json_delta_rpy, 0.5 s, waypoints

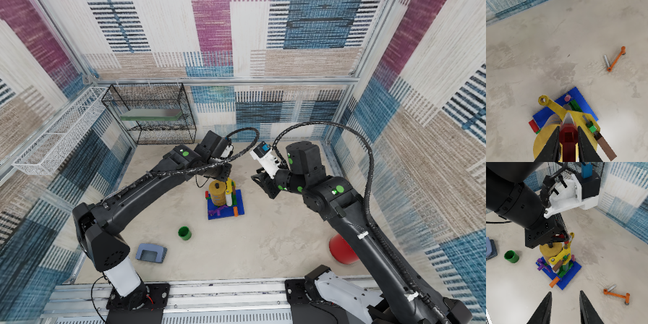R 277 -107 325, 55 63 -55, 75 -66 -1, 26. L 366 5 227, 47 -28 -84, -45 -89 4, 17. Camera -45 -60 794, 62 -1 -78, -3 -100 -1

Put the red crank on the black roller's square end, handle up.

{"right": {"position": {"x": 0.0, "y": -0.1, "z": 0.0}}, "left": {"position": {"x": -1.1, "y": 0.0, "z": -3.4}, "rotation": {"roll": 0.8, "pitch": 0.5, "yaw": -2.5}, "grip": 0.00}}
